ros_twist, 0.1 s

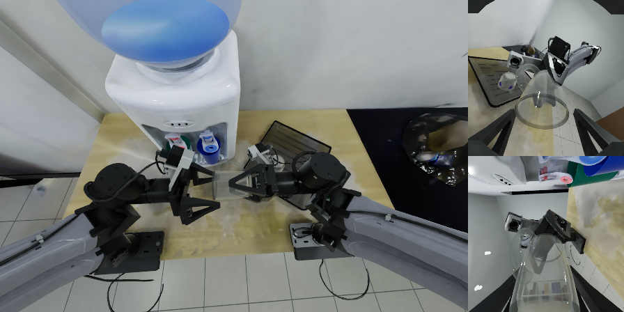R 128 -20 217, -1 100 -3, -4 -3 -100, 63. L 125 28 211, 0 -100 -5, -84 -3 54, 92. Camera 48 -3 563, 42 -5 -91, -5 -100 3

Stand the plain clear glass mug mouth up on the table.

right_twist: {linear: {x: -0.003, y: 0.030, z: -0.007}, angular: {x: -0.03, y: 0.02, z: 0.04}}
right_gripper: {position: 0.045}
left_twist: {linear: {x: -0.003, y: -0.032, z: -0.003}, angular: {x: 0.03, y: 0.02, z: -0.01}}
left_gripper: {position: 0.092}
